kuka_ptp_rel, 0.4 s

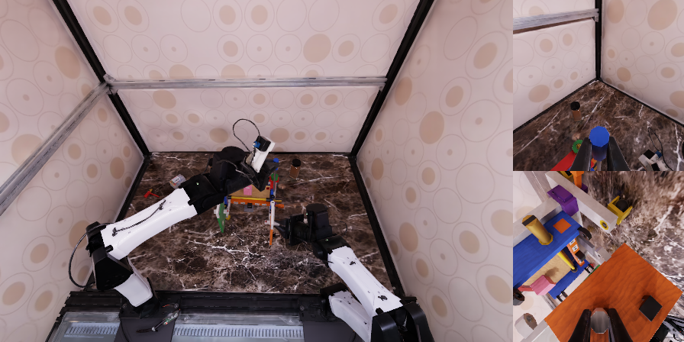R joints 17 56 27 -8 -30 106, 251 -137 138, 50 69 -52, -74 4 -67, 15. L joints -54 97 97 -16 -4 -1, 328 -108 383, 64 -72 -26, -75 -66 0, 16. Camera -121 -72 885, 64 2 -77, 2 -100 -1

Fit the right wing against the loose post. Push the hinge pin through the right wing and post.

R: PTP_REL {A1 -0.59, A2 2.95, A3 0.28, A4 2.46, A5 -0.60, A6 -0.50}
R: GRIP(0.0)
L: GRIP(0.0)
